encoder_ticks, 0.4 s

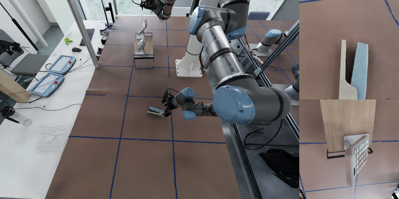R joints 45 -32 126 -166 91 -41, 448 -291 442, 21 -49 -85, 98 6 21, 88. L joints -12 -53 -110 -162 -74 -68, 275 582 80, 41 -10 -91, -23 -97 1, 85. Camera 371 1116 1007, 2 -56 -83, -100 -4 0
2560,1684,3487,156,3089,1586,88,1913,1443,792,205,1202,1270,85

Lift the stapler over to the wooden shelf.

2560,1684,3487,156,3089,1586,88,1915,1449,794,203,1204,1274,84
